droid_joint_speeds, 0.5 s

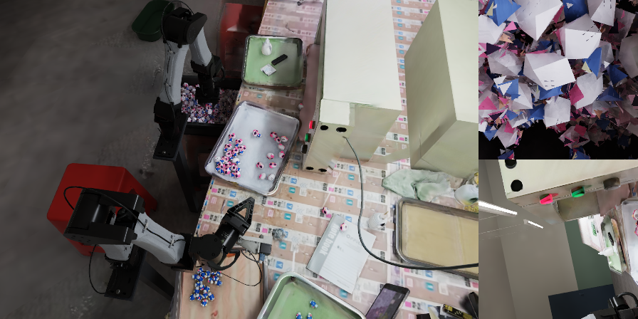R joints 2 94 25 67 -64 100, 326 -69 186, 41 91 -1, -18 7 -98, 44. L joints 74 123 44 -10 0 -24, 75 494 -117, 0 2 -100, 99 14 1, 35. Camera 355 -402 974, -8 51 -86, 99 16 0

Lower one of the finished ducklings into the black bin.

[0.00, 0.00, 0.00, 0.00, 0.00, 0.00, 0.52, 0.00, 0.09, 0.02, 0.05, 0.00, 0.00, 0.47]
